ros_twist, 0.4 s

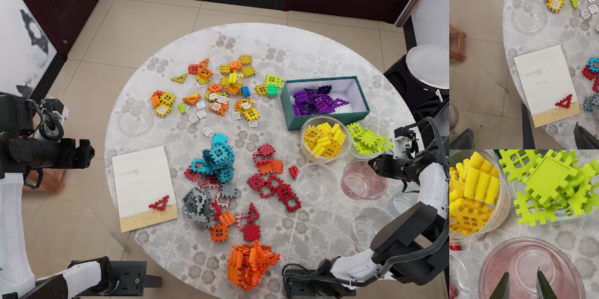R 334 -493 138, 52 18 -84, -5 -97 -24, 23. L 272 346 314, 45 -2 -89, -1 -100 2, 92. Camera -17 -10 927, 44 -2 -90, 1 -100 2

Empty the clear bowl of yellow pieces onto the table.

right_twist: {linear: {x: 0.019, y: 0.083, z: 0.015}, angular: {x: 0.07, y: 0.06, z: -0.71}}
right_gripper: {position: 0.022}
left_twist: {linear: {x: 0.000, y: 0.000, z: 0.000}, angular: {x: 0.00, y: 0.00, z: 0.00}}
left_gripper: {position: 0.092}
